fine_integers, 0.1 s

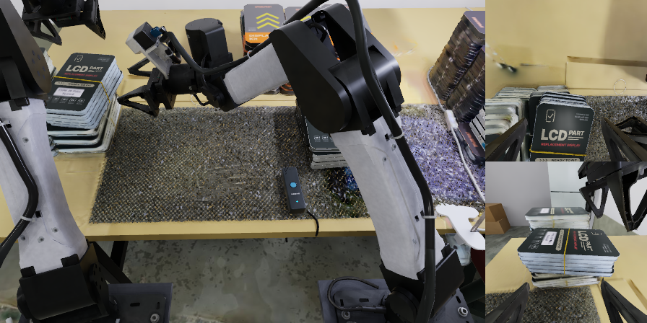R 406 227 132, 8 98 -16, 100 -8 1, 84. L 498 333 184, 33 -12 -94, 2 -99 13, 88. Camera -103 16 547, 60 -2 -80, -2 -100 0
40626,22749,13240,-13833,-12942,-11885,8393,49799,33335,18399,29709,675,5046,8784

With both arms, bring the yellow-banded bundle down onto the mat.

41481,22392,11053,-14544,-12722,-11743,8466,49802,33830,18023,29803,731,4991,8822
